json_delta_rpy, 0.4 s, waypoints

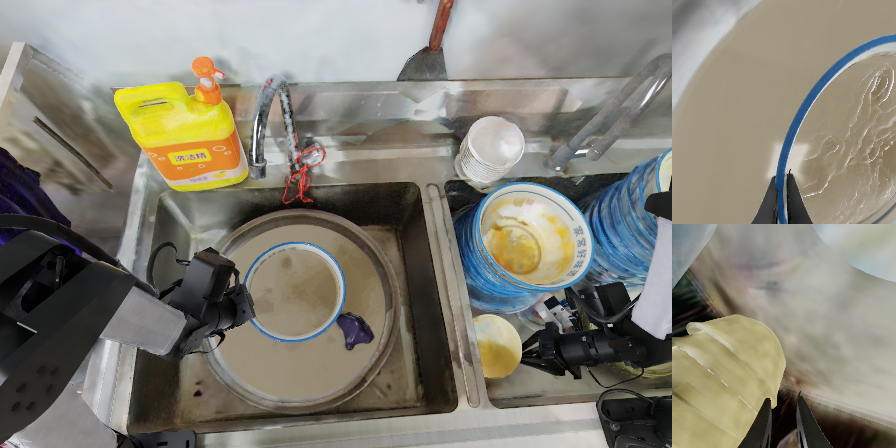R 116 -278 61, 0 62 -79, -46 -70 -55, 16. L 237 254 98, 31 -30 -90, 24 -89 38, 4. Camera 64 119 846, 41 -6 -91, -6 -100 4

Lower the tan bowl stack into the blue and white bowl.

{"right": {"position": {"x": -17.8, "y": 5.2, "z": 5.9}, "rotation": {"roll": 1.8, "pitch": 1.5, "yaw": 0.0}}, "left": {"position": {"x": -4.7, "y": 0.1, "z": -1.9}, "rotation": {"roll": 0.1, "pitch": 1.1, "yaw": -0.5}, "grip": 0.00}}
